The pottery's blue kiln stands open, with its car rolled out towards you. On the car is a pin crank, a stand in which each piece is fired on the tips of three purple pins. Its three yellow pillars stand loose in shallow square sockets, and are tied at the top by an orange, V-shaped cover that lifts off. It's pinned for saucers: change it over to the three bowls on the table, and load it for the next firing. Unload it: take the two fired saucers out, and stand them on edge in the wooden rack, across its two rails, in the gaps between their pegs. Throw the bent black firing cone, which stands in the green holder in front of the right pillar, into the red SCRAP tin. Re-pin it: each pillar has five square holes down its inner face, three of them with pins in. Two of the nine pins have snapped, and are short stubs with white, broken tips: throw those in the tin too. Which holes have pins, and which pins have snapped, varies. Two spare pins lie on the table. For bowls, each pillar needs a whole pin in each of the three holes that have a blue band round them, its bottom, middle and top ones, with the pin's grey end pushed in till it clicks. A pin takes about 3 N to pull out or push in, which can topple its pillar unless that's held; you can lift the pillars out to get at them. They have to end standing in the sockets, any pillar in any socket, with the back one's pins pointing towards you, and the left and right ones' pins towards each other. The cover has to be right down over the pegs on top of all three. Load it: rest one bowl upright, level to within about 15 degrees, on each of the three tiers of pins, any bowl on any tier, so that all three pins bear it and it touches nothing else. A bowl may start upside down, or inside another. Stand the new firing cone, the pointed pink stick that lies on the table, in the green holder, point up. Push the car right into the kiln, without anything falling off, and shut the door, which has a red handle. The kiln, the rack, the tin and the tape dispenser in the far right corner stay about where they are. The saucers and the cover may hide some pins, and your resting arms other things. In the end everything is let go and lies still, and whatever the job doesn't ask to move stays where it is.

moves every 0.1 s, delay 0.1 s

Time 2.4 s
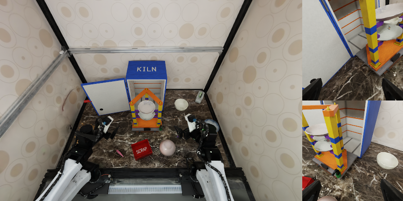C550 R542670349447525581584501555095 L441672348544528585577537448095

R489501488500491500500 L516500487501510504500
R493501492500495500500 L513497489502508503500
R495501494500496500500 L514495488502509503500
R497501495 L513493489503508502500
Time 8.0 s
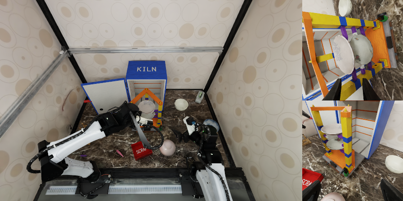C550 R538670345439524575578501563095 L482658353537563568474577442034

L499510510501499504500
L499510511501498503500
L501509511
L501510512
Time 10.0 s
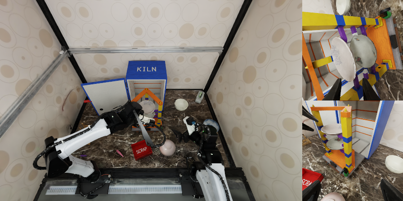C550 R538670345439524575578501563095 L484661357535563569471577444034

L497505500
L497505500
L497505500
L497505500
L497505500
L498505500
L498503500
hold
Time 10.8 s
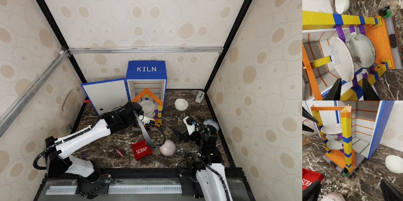C550 R538670345439524575578501563095 L483662357534564569470577443034

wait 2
L501504504
L502507508501499500500
L503509510
L504510510
L504505507
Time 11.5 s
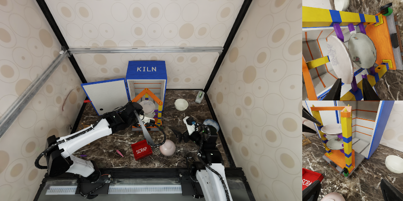C550 R538670345439524575578501563095 L483665359533564569471577443034

L505503506
L506503506
L505504505
L505505505
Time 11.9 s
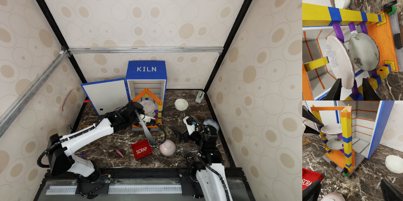C550 R538670345439524575578501563095 L484666361532563570472577443034

L505505505
L505505504
L505504503
L504502500
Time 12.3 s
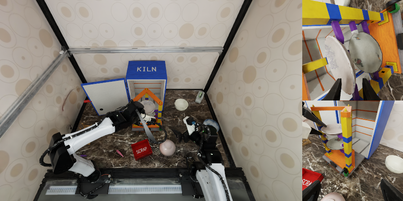C550 R538670345439524575578501563095 L484668363532563571472577443034

L504501499
L504500499
L503501499
L503501499
L503501499
L503501499
L503501498
L503501499
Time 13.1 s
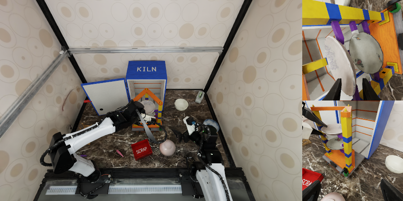C550 R538670345439524575578501563095 L485668364532563571471578444034

L503501499
L502501499
L502501499
L502500499
L502500499
L502500499
L502500499
L502500499
L502500499
L501500499500501499495
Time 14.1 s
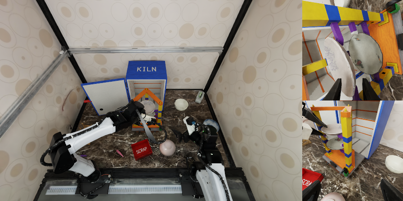C550 R538670345439524575578501563095 L485668363532563570471577444034

L501500499500501499495
L501500500500500499490
L500500500500500500490
L499499500500500500490
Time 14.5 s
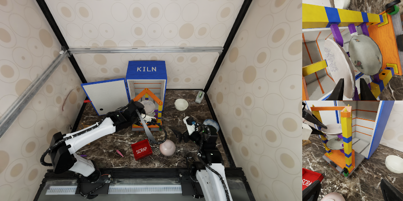C550 R538670345439524575578501563095 L485668363533563570471577444023

L499499500500500500490
L499499500500500500491
L500499500500500500493
L500499500500500500494
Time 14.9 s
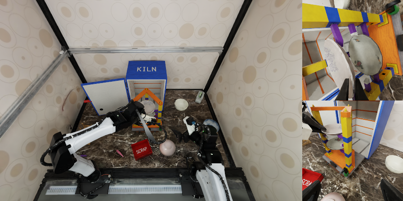C550 R538670345439524575578501563095 L485668363533563570471577444011

L500499500500500500495
hold
L499497500
L499497500
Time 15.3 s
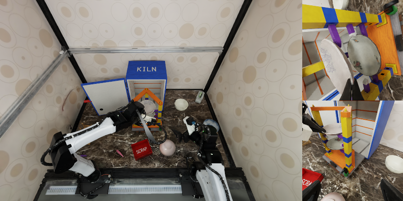C550 R538670345439524575578501563095 L485669363533564569470577443002

L499497500
L499497501501499499505
L499497501
L499497500
L499497500
L499497500
L500497500
L500497500
L500497500
L500497500
L500497500
L500497500
L500497500
L500497500
L500497500
L500497500
L500497500
L500497500
L500497500
L500497500
L500497500
L500498500
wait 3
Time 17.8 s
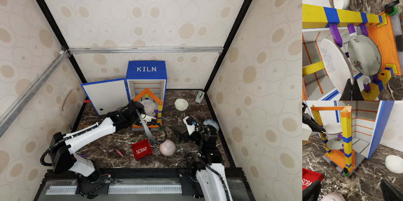C550 R538670345439524575578501563095 L485668363533564569471577443002

hold
L500494500499500501500
L499490499498500501500
L499485498497500502500
L500481498496501502500
L500485491495501502500
L500494483495501503500
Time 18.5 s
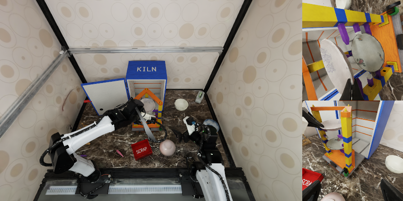C550 R538670345439524575578501563095 L485663363533564569471577443002

L499504471494501504500
L500504462495501503500
L499501458497500502500
L495503459498498502500
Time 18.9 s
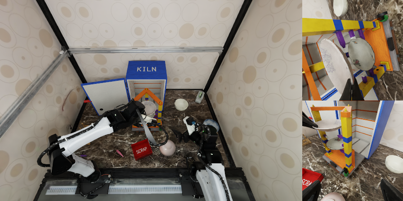C550 R538670345439524575578501563095 L486662355535567566470575441002

L493507460498497503500
L492509458498496504500
L491508472499496504500
L487507477498493502500
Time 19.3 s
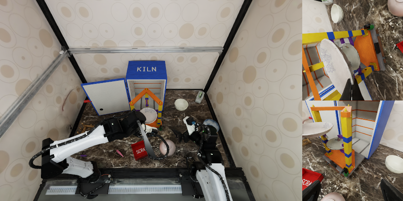C550 R538670345439524575578501563095 L487661343537567565470574440002

L482507480498490501500
L475508483497486498500
L472508487496483495500
L467508497495479493500
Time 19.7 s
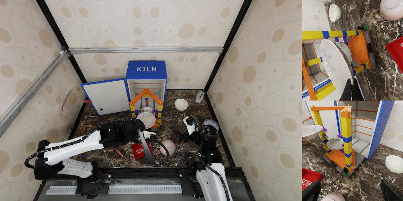C550 R538670345439524575578501563095 L485662334535567565475574437002

L466508502495478492500
L467508503495478492500
L468508504495479493500
L469508505495479493500
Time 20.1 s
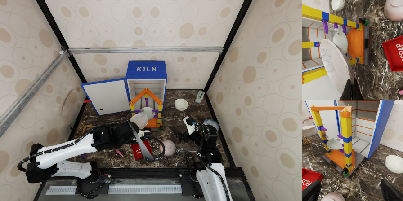C550 R538670345439524575578501563095 L476663332531567567498571430002

L470508505495480494500
L470509505495481494500
L470508505496482495500
R500501501499501500500 L470508504496482495500
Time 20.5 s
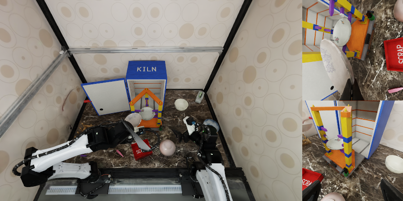C550 R538670345439524575578501563095 L469664333527568569519566427002

R499502501 L471508503496482494500
R498504502497503500500 L471509503496482494500
R496506502496505500500 L470509504497482494500
R494511504493508500500 L469509504496481494500
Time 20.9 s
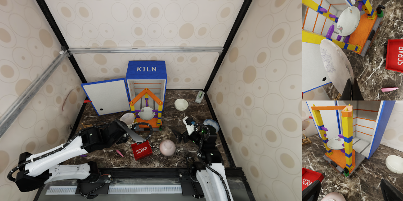C550 R537670345439525575578501563095 L463665334524567570536561429002

R494515506490512499500 L468509504496480493500
R492522509487518499500 L467509503496479492500
R491528513484523499500 L466510503496479491500
R490534517485529498500 L465510503496478491500
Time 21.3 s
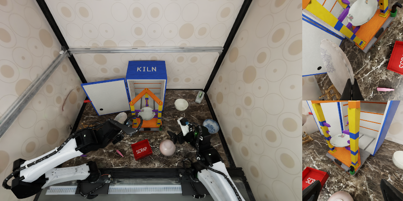C550 R530675343440533573579506562095 L454666335518567572559552438002

R492535520488535496500 L465510504496478490500
R493532522495538497486 L468511505496479490500
R494527524502539498486 L469511506496480489500
R503512523506533501493 L480510504496486493500
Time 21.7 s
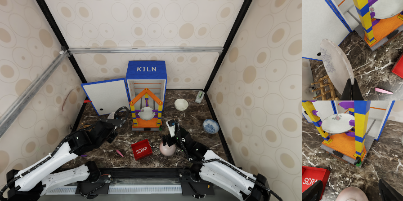C550 R521687344454549574587508549088 L445666337511566575576542451002

R501507522512530503463 L483508506497487492500
R496506521516528505463 L483508508498486490500
R491512522516524505470 L477509511499483488500
R492517524514520504489 L475508512499481487500
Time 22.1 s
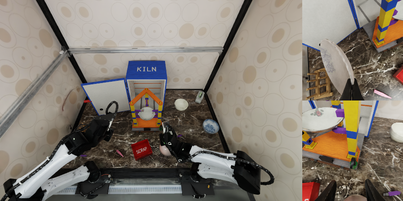C550 R517698349478548585597500525042 L437668340504566575589531468002

R499511528513516506494 L477506513500482486500
R499502530512511509500 L478506514500482486500
R501496523509508509500 L478507513500483485500
R502492515507505506500 L479506513500483485500
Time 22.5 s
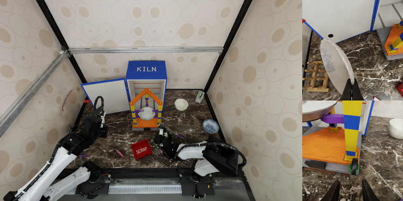C550 R516707355488543590599498514034 L428670344497565576598517490002

R500491507506503504500 L479506514501483485500
R502495504504502501500 L480506514501483484500
R504498503502503500500 L479506515502483484500
R505500502501503499500 L479506515502484484500
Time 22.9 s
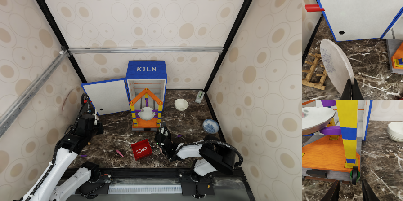C550 R514705357487538592599504513034 L419671347490564576599501512002

R505501502501503498500 L479506516503484484500
R505501502501503498500 L479506517504484485500
R505501502501503498500 L479506517505484485500
R505501502501503498500 L478505517506483485500
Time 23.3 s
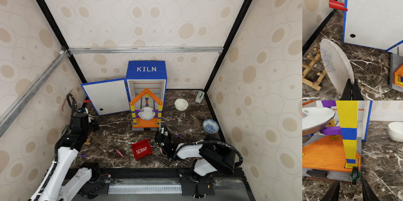C550 R514705357487538592599504513034 L411672351484563576594485532002

R505501502501503498500 L477505518507483484500
R505501502501503498500 L476503518507483484500
R504500502 L476503518507483484500
R503499501 L476503518507483484500
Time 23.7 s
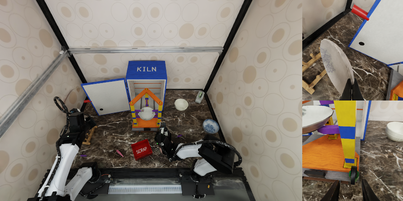C550 R515705357489538592599502511034 L402674355478562575581469549002

R502499501 L478504517507484485500
R501499501 L480504516506485487500
R501499501 L483504514505488489500
L490502510504492493500
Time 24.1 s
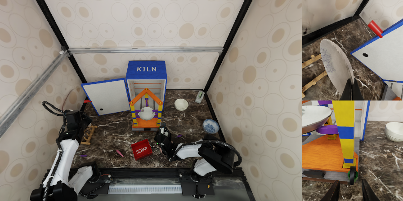C550 R515705358489538592599502511034 L395675359473561575565454561002

L491502509503494494500
L492502508503495495500
L490504507501494495500
L490504507501495495500
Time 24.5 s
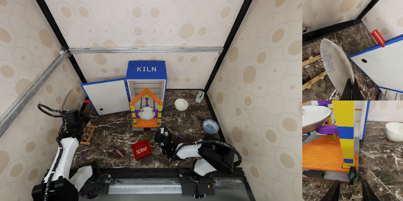C550 R516705358489538592599502511034 L392675361471559575558448563002

L491504507501495496500
L490503508501495496500
L493502507501496497500
L494502506
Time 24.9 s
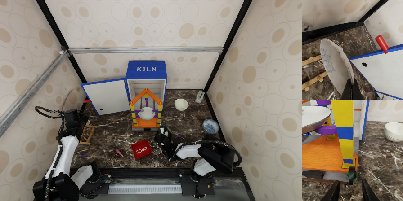C550 R516705358490537592599502510034 L390676362470560574551444566002

L496500505
L497500504
L497501504
L498501504
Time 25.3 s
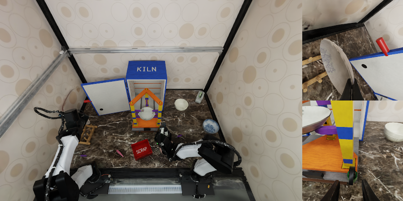C550 R516705358490537592599502510034 L389676363469559574548442566002

L498501503
L498501503
L498501503
L498501503
L498501503
L498500503
L498498503
L498496502
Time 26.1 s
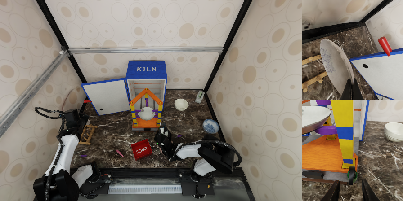C550 R516705358490537592599502510034 L389677363469561573548443567002

L498495502
L498495502
L499495502
L499495502
L499495502
L499495502
L499495502
L499495502
L499496502
L499497502
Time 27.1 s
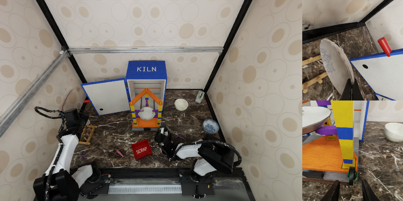C550 R516705358490537592599502510034 L389677363469560573548443567002

hold
hold
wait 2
R500502504 L499510498
R500504508 L497521496500498500500
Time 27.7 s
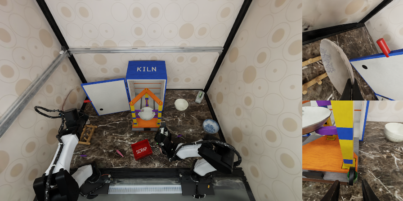C550 R516705358490537592599502510034 L388676364469560574549443567002

R500506512 L497531494
R497506512 L499540492
R494504512 L499537492
R493503510501497502500 L499530495
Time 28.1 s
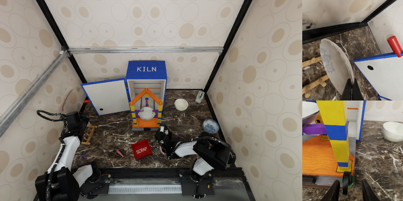C550 R518707361493538592600500507034 L388682363468560573548443567002

R493502508501497502500 L500523497
R494502507500498502500 L501519498
R494502507500498502500 L502518497
R495502506500498502500 L502519496
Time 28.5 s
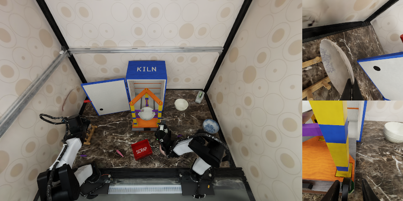C550 R517709365493537593600500507034 L387689362467559573547443567002

R496503504 L503518495
R496502502 L503518496
R495501501 L503518496
R495500500 L503520496
